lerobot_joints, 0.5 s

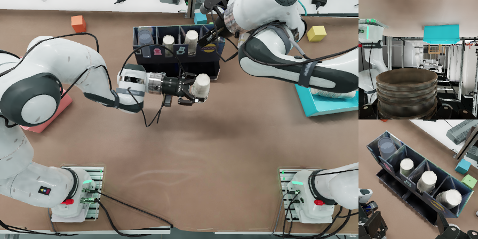R joints 20 3 25 -109 -7 142 7, 504 -38 391, 37 32 -87, 67 -74 2, 87. L joints -16 25 -22 -126 -112 110 -25, 361 -38 236, -15 -99 0, 99 -15 0, 74. Camera -34 79 1033, 32 -2 -95, 0 -100 2
{"right_j1.pos": 19.7, "right_j2.pos": 3.5, "right_j3.pos": 25.4, "right_j4.pos": -109.4, "right_j5.pos": -7.3, "right_j6.pos": 142.4, "right_j7.pos": 6.9, "right_grip.pos": 99, "left_j1.pos": -16.3, "left_j2.pos": 25.4, "left_j3.pos": -21.8, "left_j4.pos": -126.2, "left_j5.pos": -111.8, "left_j6.pos": 110.1, "left_j7.pos": -24.7, "left_grip.pos": 84}

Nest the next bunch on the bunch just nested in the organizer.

{"right_j1.pos": 23.7, "right_j2.pos": -10.6, "right_j3.pos": 30.7, "right_j4.pos": -129.3, "right_j5.pos": -6.2, "right_j6.pos": 151.6, "right_j7.pos": 18.8, "right_grip.pos": 100, "left_j1.pos": -16.3, "left_j2.pos": 25.4, "left_j3.pos": -21.8, "left_j4.pos": -126.2, "left_j5.pos": -111.8, "left_j6.pos": 110.1, "left_j7.pos": -24.7, "left_grip.pos": 38}
